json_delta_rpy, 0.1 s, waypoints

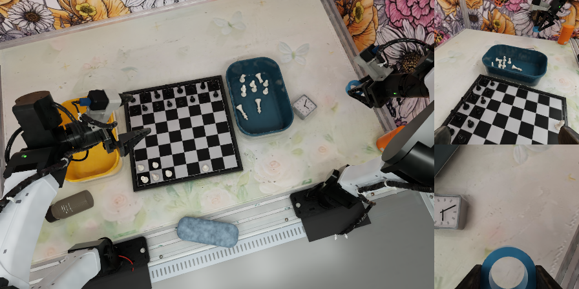R 256 -463 99, 50 28 -82, 46 -89 -2, 47. L 282 121 219, 24 -93 -29, -97 -25 2, 91. Camera -3 14 792, 28 -8 -96, -27 -96 0

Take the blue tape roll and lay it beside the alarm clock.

{"right": {"position": {"x": 5.5, "y": 36.3, "z": -3.3}, "rotation": {"roll": -0.5, "pitch": -0.3, "yaw": 15.4}, "grip": 0.02}, "left": {"position": {"x": 0.4, "y": 0.4, "z": 0.0}, "rotation": {"roll": 0.5, "pitch": -0.2, "yaw": 0.5}, "grip": 1.00}}
